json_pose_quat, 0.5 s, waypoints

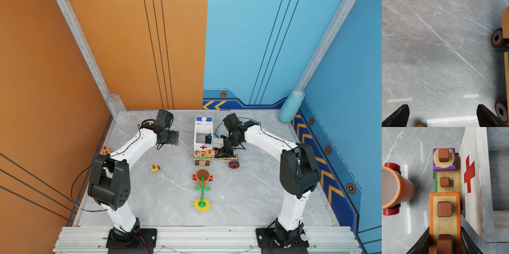R 346 -63 102, 5 48 -87, 100 -8 1, 31. L 413 184 136, 51 -4 -86, -7 -100 1, 84. Camera -135 58 871, 65 1 -76, 0 -100 -1
{"right": {"position": [0.346, -0.063, 0.102], "rotation": [0.168, -0.711, -0.657, -0.187], "gripper": 0.031}, "left": {"position": [0.413, 0.184, 0.136], "rotation": [0.013, 0.964, -0.032, 0.263], "gripper": 0.084}}

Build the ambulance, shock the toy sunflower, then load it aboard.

{"right": {"position": [0.348, -0.063, 0.096], "rotation": [0.161, -0.709, -0.659, -0.194], "gripper": 0.000}, "left": {"position": [0.412, 0.184, 0.136], "rotation": [0.010, 0.964, -0.033, 0.262]}}
